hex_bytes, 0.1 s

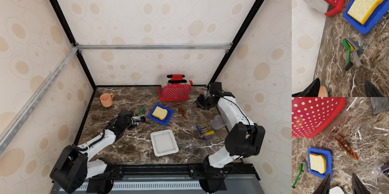R 363 697 515, -25 86 44, 78 45 -44, 34. L -82 741 444, 32 56 76, 23 73 -64, 70. Camera 879, 0 77 64, 100 0 0

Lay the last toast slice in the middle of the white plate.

91B8B17FA76782876A9CD7F284681484B84396D2B5
